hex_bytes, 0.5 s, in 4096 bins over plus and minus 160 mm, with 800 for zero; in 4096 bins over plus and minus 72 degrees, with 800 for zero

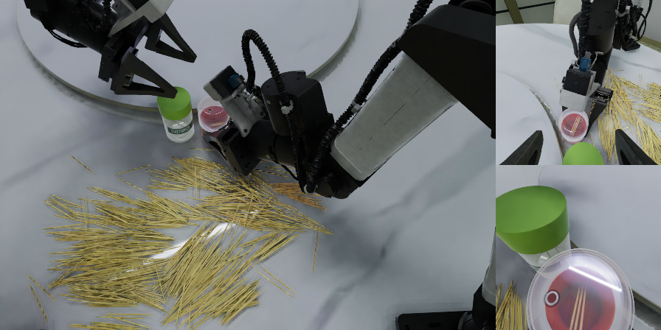R -36 513 389, -70 48 53, 60 0 80, 44. L -88 396 400, 88 40 -27, -29 -2 -96, 69. Camera 531, 2 85 53, 100 -2 0

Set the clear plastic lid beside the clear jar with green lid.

94580A74080382C7FE94F8187E58368067FC806496
